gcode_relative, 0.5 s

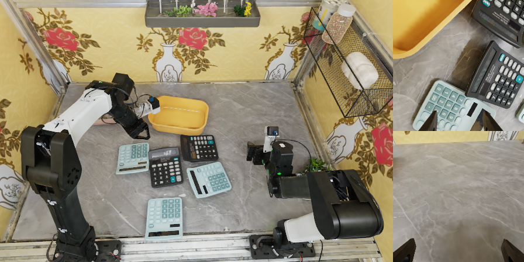R 345 -295 67, 89 2 -46, 0 -100 -5, 93. L 371 147 129, 3 -36 -93, -81 -56 18, 48. Camera -108 -15 829, 57 -4 -82, -4 -100 2

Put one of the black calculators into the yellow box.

T2 G91 G1 X1.8 Y-13.8 Z-7.7 A1.0 B3.6 C-5.4 S47.5
